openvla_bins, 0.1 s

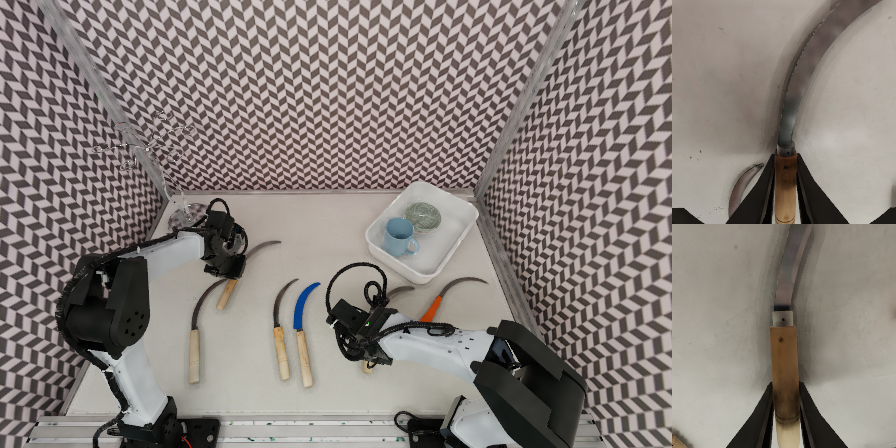R 86 311 744, 8 44 90, 97 16 -16, 23. L -299 147 883, 5 45 89, 98 14 -13, 21. Camera 798, -1 -63 -78

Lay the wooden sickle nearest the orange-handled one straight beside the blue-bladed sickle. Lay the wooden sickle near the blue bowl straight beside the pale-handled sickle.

123 128 118 129 121 121 0 130 133 117 130 123 122 0
